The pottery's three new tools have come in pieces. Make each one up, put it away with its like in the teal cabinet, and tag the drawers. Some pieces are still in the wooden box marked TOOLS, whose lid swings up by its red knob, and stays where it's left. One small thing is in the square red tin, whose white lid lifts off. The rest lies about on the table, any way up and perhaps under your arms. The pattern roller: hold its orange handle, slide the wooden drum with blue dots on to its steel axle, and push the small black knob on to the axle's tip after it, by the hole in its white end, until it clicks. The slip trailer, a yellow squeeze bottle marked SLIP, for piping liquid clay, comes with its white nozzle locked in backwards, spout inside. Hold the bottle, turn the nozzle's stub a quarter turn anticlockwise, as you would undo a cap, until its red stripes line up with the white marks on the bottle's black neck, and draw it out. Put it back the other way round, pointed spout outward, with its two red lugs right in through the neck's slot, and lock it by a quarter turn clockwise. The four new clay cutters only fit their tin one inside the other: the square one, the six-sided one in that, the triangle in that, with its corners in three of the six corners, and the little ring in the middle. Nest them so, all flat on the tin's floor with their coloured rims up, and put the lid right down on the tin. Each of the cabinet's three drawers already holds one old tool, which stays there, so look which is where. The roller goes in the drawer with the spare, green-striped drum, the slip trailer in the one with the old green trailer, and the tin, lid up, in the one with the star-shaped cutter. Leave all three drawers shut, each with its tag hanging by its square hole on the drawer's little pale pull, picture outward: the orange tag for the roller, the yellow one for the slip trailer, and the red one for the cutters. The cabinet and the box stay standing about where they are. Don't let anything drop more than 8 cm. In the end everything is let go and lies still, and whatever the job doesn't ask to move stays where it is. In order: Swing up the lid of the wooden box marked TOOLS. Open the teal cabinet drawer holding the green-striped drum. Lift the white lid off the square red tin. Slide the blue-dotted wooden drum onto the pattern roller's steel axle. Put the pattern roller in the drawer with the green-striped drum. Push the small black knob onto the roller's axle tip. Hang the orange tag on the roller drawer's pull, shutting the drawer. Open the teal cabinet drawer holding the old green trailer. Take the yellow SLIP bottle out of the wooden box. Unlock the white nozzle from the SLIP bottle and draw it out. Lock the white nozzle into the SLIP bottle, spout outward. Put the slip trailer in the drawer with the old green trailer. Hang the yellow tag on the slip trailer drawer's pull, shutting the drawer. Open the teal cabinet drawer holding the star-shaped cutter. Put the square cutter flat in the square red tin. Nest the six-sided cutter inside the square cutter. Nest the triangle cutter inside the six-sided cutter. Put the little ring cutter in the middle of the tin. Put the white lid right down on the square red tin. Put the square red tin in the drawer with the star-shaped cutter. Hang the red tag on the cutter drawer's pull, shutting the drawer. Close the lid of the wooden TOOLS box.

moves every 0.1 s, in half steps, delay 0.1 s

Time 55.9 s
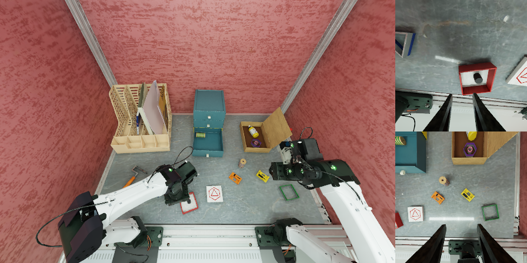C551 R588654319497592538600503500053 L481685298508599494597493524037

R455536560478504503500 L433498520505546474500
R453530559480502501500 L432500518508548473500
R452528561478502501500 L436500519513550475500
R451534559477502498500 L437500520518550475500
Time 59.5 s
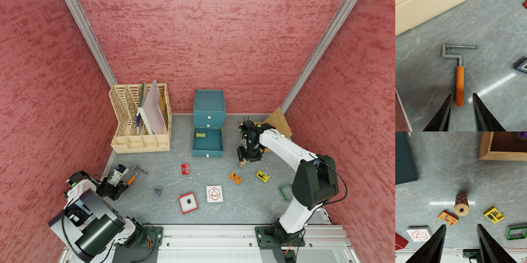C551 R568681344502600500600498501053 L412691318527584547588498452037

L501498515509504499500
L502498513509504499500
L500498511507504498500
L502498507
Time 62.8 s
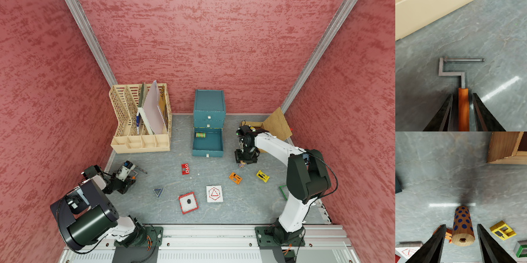C551 R568693347502600500600498500053 L416698328529582550587499451037

hold
R500500500500500500460 L502500501500502500462
R500500500500500500460 L502500501500502500462
R500500500500500500465 L500500500500500500485
R500500500498500499470 L500500500500500500485
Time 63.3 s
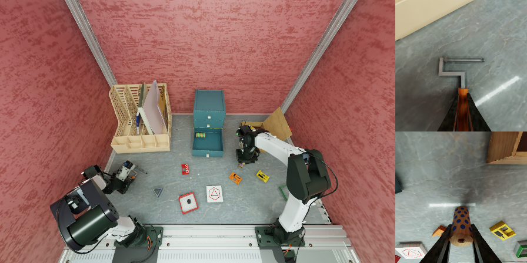C551 R568693347502600500600498500031 L416698328529582550587499451015

R500500500498500499470 L500498500500500500485
R500498500500500500470
hold
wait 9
R497468497499502502490 L509472493494498493490
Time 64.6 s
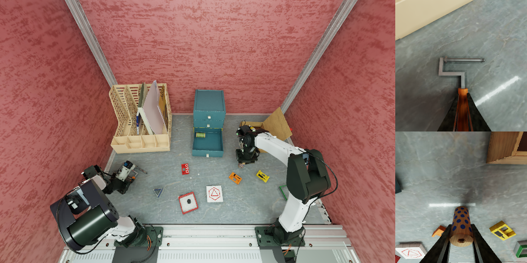C551 R568693347502600500600498500031 L416698327529582550587499451015

R496438492497506501490 L519446483490496488490
R472420496510512512490 L545426493488492481490
R446414495522520521490 L571424503488488474490
R432422483526522527490 L595446503485490467490
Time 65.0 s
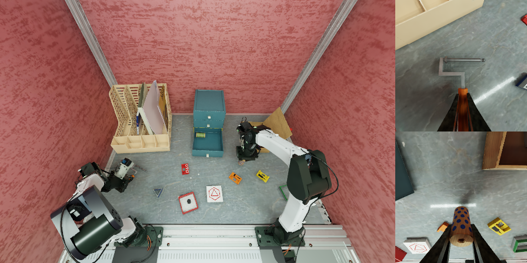C551 R567686349501600503600499497031 L419690327531582548587496452015

R418432479529520532490 L597462502481488463490
R422450480524518532490 L583472505485488467490
R425458483522518534490 L582470509486490469490
R424456487521518535490 L584466514486490469490
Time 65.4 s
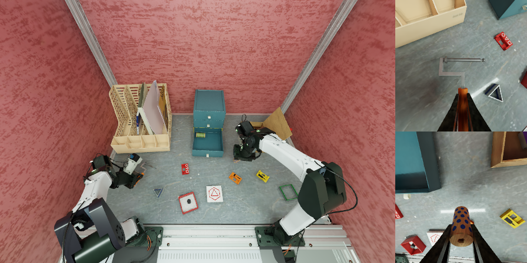C551 R557677346491598516599511490031 L433684327541581542587481454015

R426452486521516535490 L582464515487492472490
R425448485520514539490 L582462515485492471490
R425448485519514541490 L582462515484492473490
R428450487517512540490 L582462515484492473490
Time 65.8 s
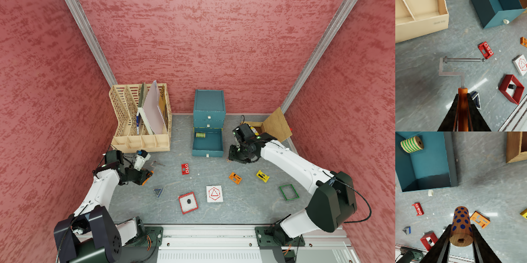C551 R547673343479594526596525486031 L446680328549579536584468456015

R426450486517510540490 L584462516482494474490
R425446485516510542490 L584462516482494474490
R426446486516508542490 L584464516481496476490
R425442485513506545490 L584468514479498477490
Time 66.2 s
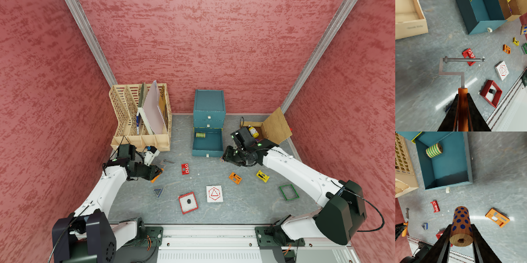C551 R538668340467589533590540484031 L460675329557577528580456459015

R425442485513506547490 L586470515478500479490
R427442484511504545490 L582470515479500482490
R420436479511502551490 L582470515481504482490
R418430481510502553490 L578472514482504485490
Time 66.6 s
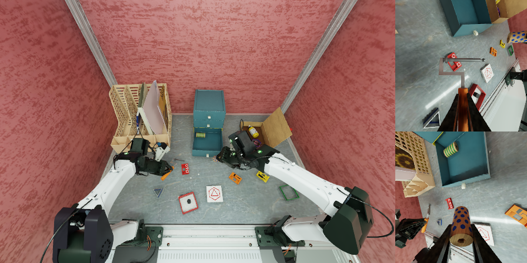C551 R529664338454581537582555483031 L473671330563575519575446462015

R430436483509500546490 L562478512486504486490
R432444483508498541490 L537484509491500490490
R438454484508496537490 L516492508494498493490
R441460481507494534490 L509494510496498494490
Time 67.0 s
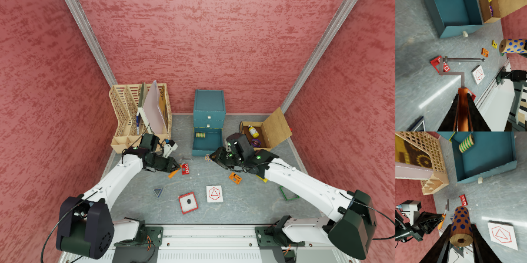C551 R519659336442572539572567483031 L481669331567573512572441463015

R454462485506496530490 L509494510
R462468493506496524490 L509494510
R467476497506496519490 L507494509
R467482497505496515490 L507496509
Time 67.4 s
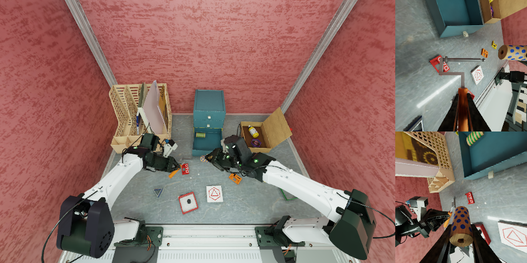C551 R515658334436567539566573483031 L481669331567573512572439465015

R467490497503494514490 L505496508
R467498497502494511490 L504498506
R469500497502496511490 L502496505
R469496497502496511490 L501498504
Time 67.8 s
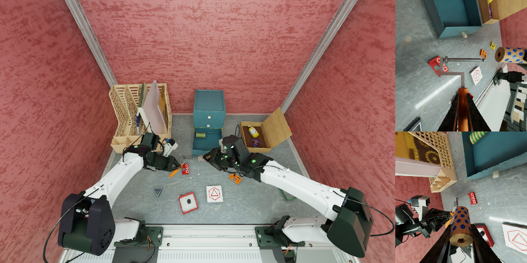C551 R512658335435565539565574484031 L482668332568572511571438466015

R474492495503496510490
R480490497503496510490
R482486496503496510490
R482484496505496510490
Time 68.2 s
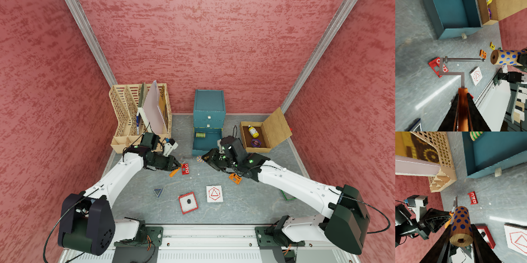C551 R511660335435566538565574484031 L482668332569572512570438465015

R482484496505496510490
R482484496505496510490
R487488495504496508490
R491494495502498505490
R497496497
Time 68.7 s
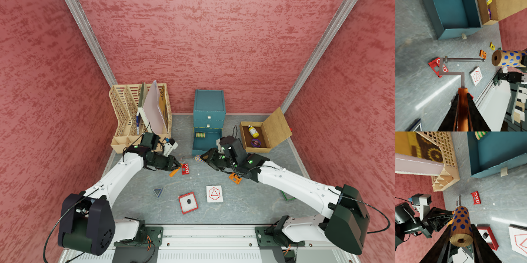C551 R509658335432563538563577486031 L482668332569572512570438465015

R499498497
R501496498
R503496499
R503496499
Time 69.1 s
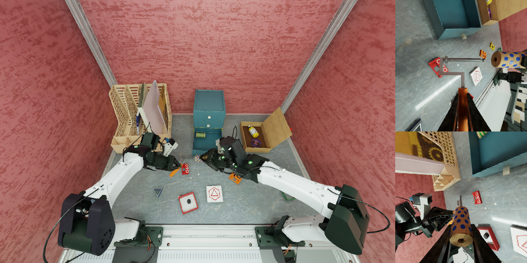C551 R508658335432562538562577486031 L482668332569572512570438465015

R503496499
R503496499
R503496499
R503496499
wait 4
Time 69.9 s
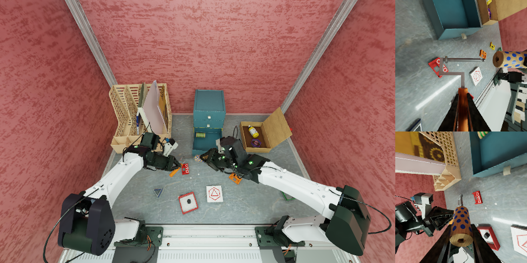C551 R508657334431561539562578486031 L482668332569572512570438465015

hold
R495506502497500501490
R490510505499498504490
R490510505
R487514506
R484518509
R486518510
R484522509
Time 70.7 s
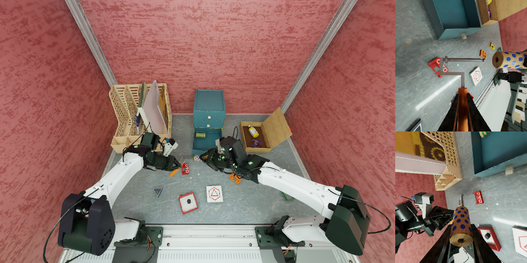C551 R508658334430560539561578487031 L482668332569572512570438465015

R484522509
R485520507
R489518507
R492514505
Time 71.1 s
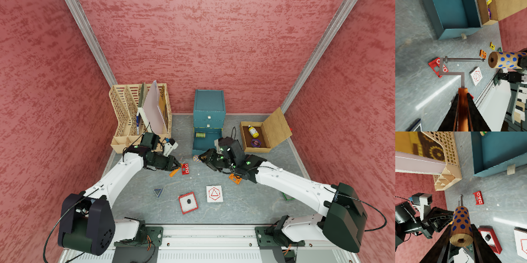C551 R507659335430560538561578487031 L482668332569572512570438465015

R492512505
R492512505
R492512505
R492512504
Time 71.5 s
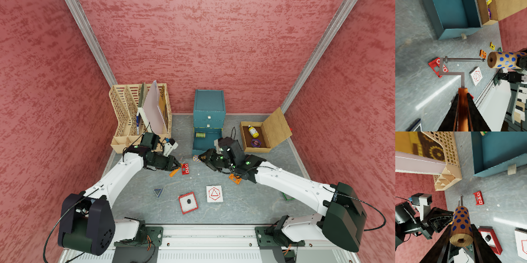C551 R506660335430560538560579487031 L482668332569572512570438465015

R495506502
hold
hold
hold
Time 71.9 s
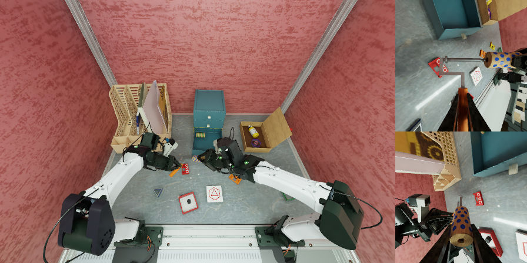C551 R505661336430560538560578486031 L482668332569572512570438465015

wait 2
R497502501
R497502503
R495504502
R494500504499500502490
R492498504
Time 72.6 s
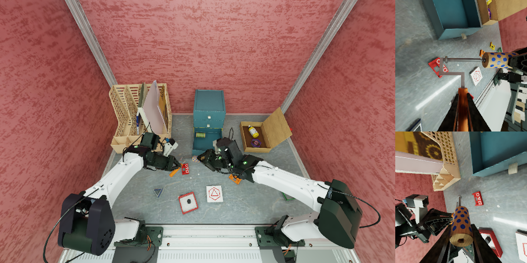C551 R505662336430561537561578486031 L482668332569572512570438465015

R492500505
R489504507
R487506506
R490506505
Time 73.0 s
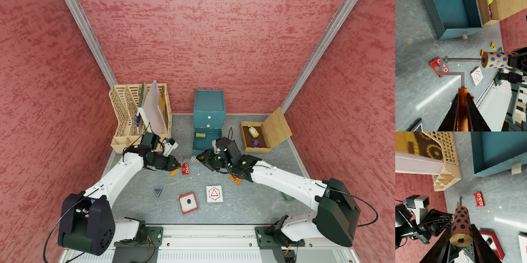C551 R504662337429560537560579486031 L482668332568572512571439465015

R494502504
hold
hold
hold
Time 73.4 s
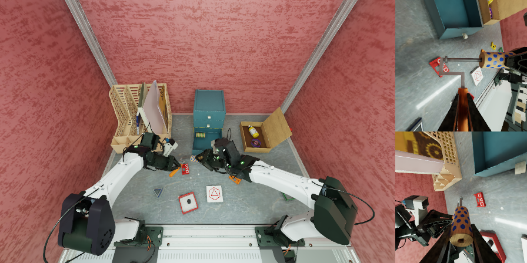C551 R503663337429560537560579486031 L482669332568572512571439465015

hold
hold
hold
hold
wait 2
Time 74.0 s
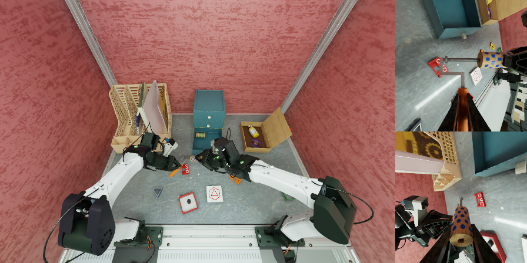C551 R503663337429560537560579486031 L482668332569572511570438465015

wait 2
R492502504501498503490
R486506508
R481512510
R479514511501498504490
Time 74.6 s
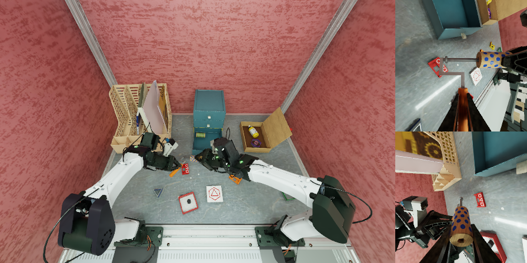C551 R502664337429560537560579486031 L482668332569572511570438465015

R479514511
R481512510501498504490
R484510509
R486510508
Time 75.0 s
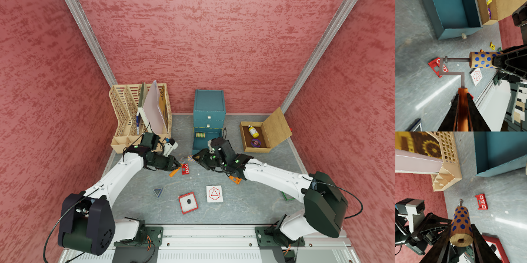C551 R499666339429560536559579486031 L482668332569572512570438465015

R485512507501498504490
R485512507
R490508505
R492506504
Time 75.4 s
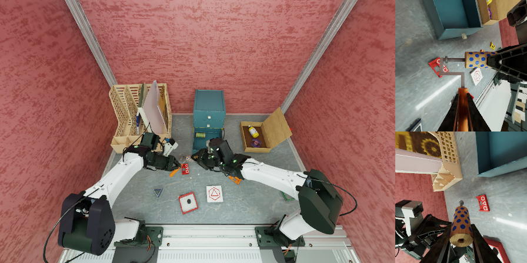C551 R497667340428559536559580486031 L482668332568572512571438465015

R496504501
R497504501
R497504501
R497504501
R497502501
hold
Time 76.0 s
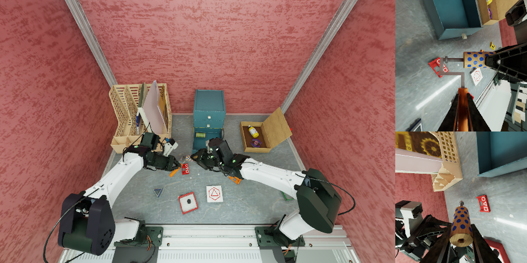C551 R497668340428559536558580486031 L482668332568572512571439465015

hold
R492506505
R484512509
R479514511
R479514510 L503498499
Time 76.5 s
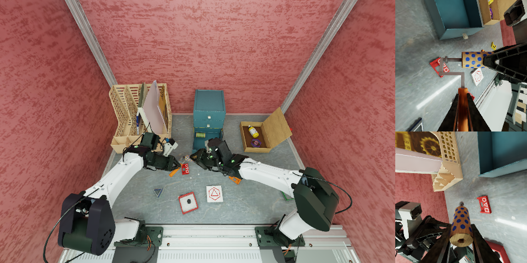C551 R496669341427558535558581487031 L482669332568573512572439465015

R482512508 L505496498
R485510507 L505496498
R485510507 L505496498
R485510505 L505496498
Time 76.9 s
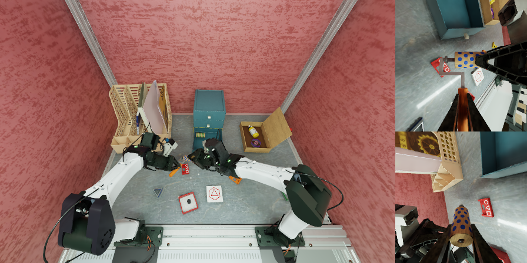C551 R493671342427558535558581487031 L481669332567573512572440466015

R488510504 L505496498
R490508503 L506496496
R493506502 L508496496
R494506500 L508496496
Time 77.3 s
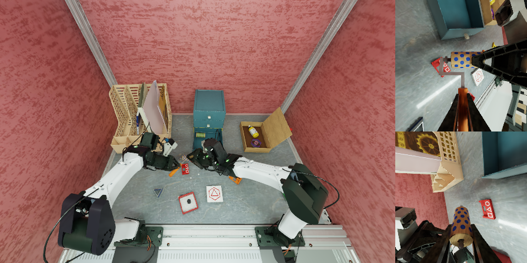C551 R492672343427558535557581487031 L481669333567573513572440466015

R496504501 L506496496
R496504501 L506496496
R498504499 L506496496
L505496498
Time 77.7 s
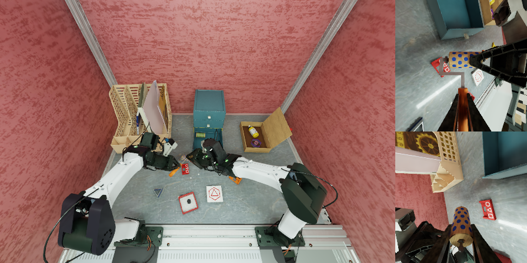C551 R491672343427558536557581487031 L481669333567573512572439466015

L505496498
L505498498
L505498498
L503498497
L503498497
L503498499
L503498499
L503498499
L503498499
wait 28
R500500500500498500519
R500502500500498500519
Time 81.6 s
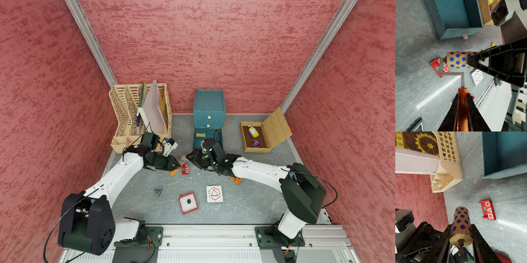C551 R491673343427558536558581487032 L482669332568572512571439465015

R500500500500498500517
R500496506 L476518513501490515490
R499494508 L466526517500486523490
R499492508 L467526515500486523490
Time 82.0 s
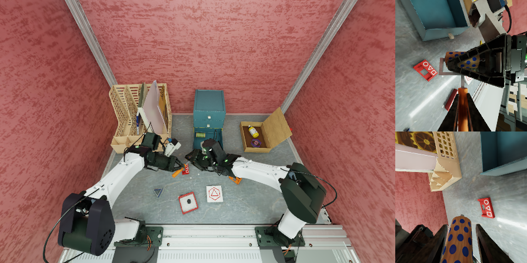C551 R491674342427559533559580486048 L487665330576564507561432460015

R512484502 L467526515500486523490
R523478496 L469526516500486523490
R531474492 L472524513501488522490
R529472491504502501500 L478520509500492517490
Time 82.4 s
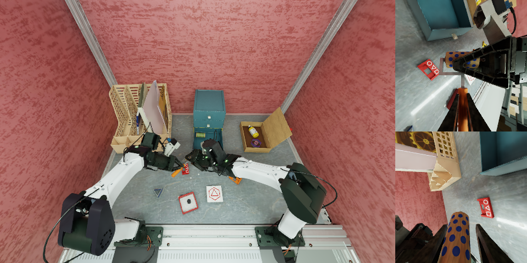C551 R492674341427560533559579486048 L485666331574567509564434462015

R534456489 L483516506501494515490
R545450487 L486512503500496511490
R543460488 L491508501500498506490
R530470494 L496504499
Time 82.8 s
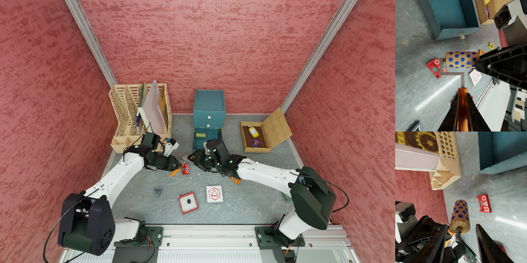C551 R495671340427559534559580487049 L483668332570571511569438464015

R517488495
R513498494
R512496496
R511494498
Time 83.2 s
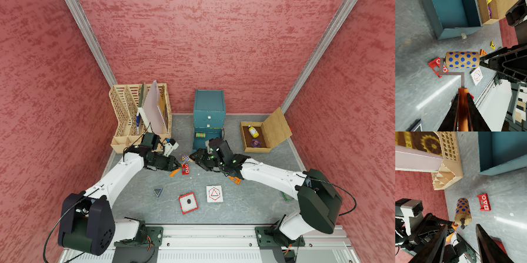C551 R497668339427559534558580487049 L482668332568572511571439464015

R511490500
R506486500
R504490501
hold
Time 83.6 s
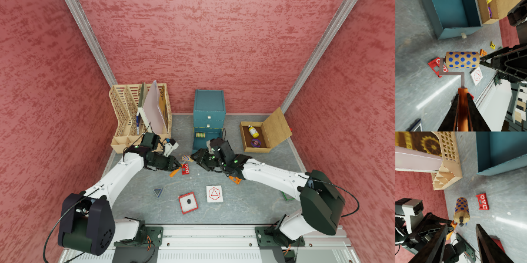C551 R498667339427559535558580487049 L482668332568572511571439464015

hold
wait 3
R508520479493496485491 L506494524497504501490
R513538458488492470491 L510492548495506502490
R512540443485488460495 L485476558492508504490
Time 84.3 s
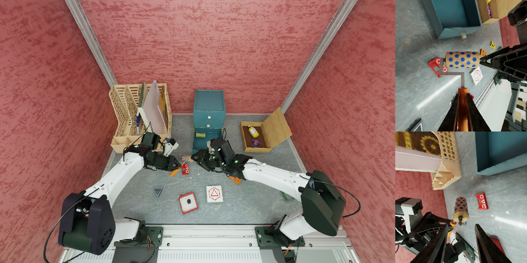C551 R500668338428561533561578486043 L483668333568572510570439464015

R506528438485486458500 L459468549492510504490
R500516449490488464500 L447468523490510503490
R504520455492488465500 L442468500492510499490
R506530455490488462500 L440472482491508497490
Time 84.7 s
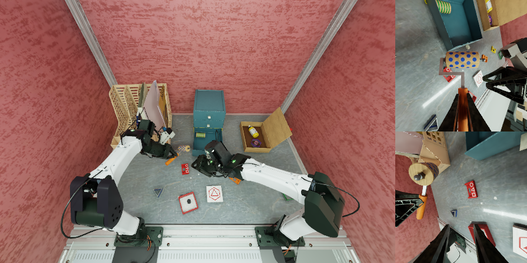C551 R500671329437574523573567487041 L476662344567574510571441462015

R505534453490488458500 L431470479491506495490
R504532465493490468500 L453478483491506495490
R506530462493490466500 L456480492493502495490
R508530460494488464500 L451480499496500494490
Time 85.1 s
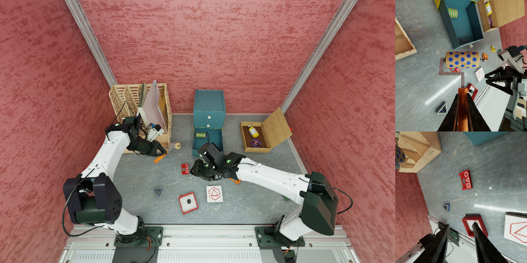C551 R500673322446583516583555490041 L464656344567574511572441462015

R501526462494488464500 L449480505496496494490
R501528451494482459500 L464486504496498494490
R505532444494480453500 L493496495494502493490
R508536437496476447500 L509502493492504493490
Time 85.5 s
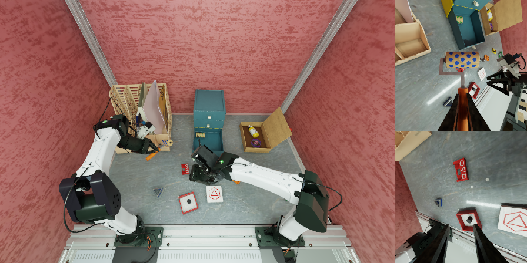C551 R499674316457590509590543496041 L456653345566574515573442463015

R511536434495476445500 L510504495492504493490
R517538436495474443500 L511504498494502493490
R520536439495474443500 L511504498493502495490
R512536443500476449500 L509504499495502496490
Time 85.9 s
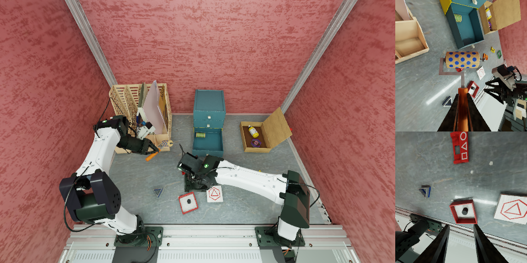C551 R496677306475597502597524509041 L456653344567573513572441463015

R508534450501478456500 L504502499
R506530460503482463500
R511532476502488471500
R514534486503492475500
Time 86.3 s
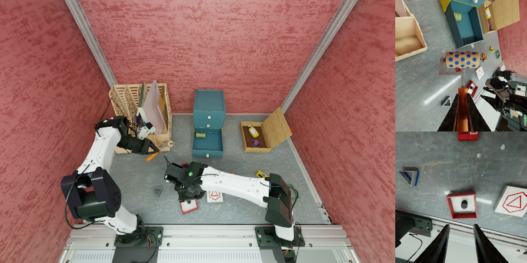C551 R494680298490599500597510521041 L457654344568572512571439465015

R516534491501496479500
R511534493502496482500
R507532492504496484500
R505532491504496484500
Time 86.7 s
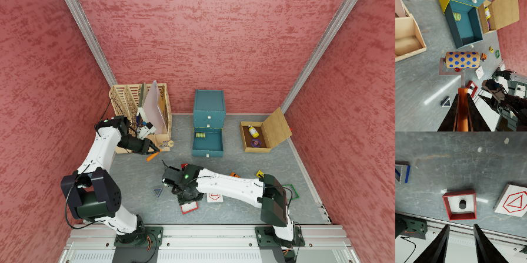C551 R494683297495600499597505523041 L457653344568572511570439464015

R505532491503496486500
R505532493503496486500
R506526496502498488500
R508522496502498488500
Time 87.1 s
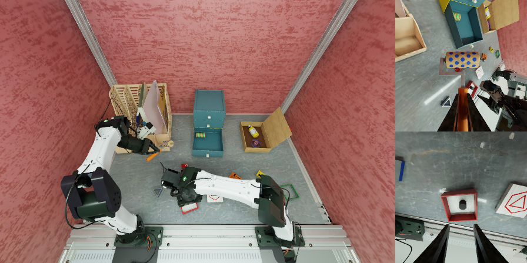C551 R494685296497600499597503524041 L457653344568572511570439464015

R507520498504498489500
R508520496504498489500
R508520496504498489500
R505516498503500491500
